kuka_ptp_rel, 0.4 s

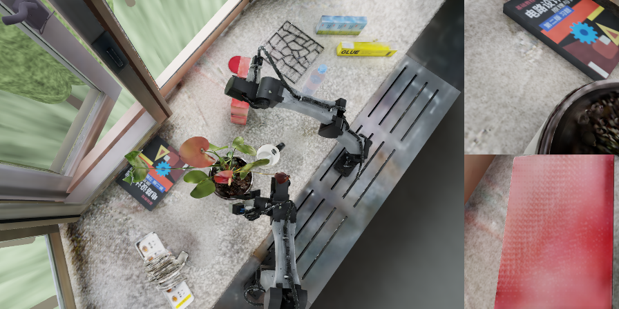R joints 24 135 147 -78 36 78, 516 -190 225, 53 -40 -74, -80 -54 -28, 92. L joints -55 86 62 -58 -59 -95, 274 172 183, 74 44 -51, 60 -77 21, 32. Camera 273 191 1168, 11 -15 -98, -78 -63 0

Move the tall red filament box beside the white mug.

R: PTP_REL {A1 -0.05, A2 -0.62, A3 -3.57, A4 1.88, A5 -0.07, A6 0.70}
R: GRIP(93.2)
L: PTP_REL {A1 0.57, A2 1.45, A3 -1.95, A4 2.87, A5 -0.30, A6 -0.45}
L: GRIP(32.3)
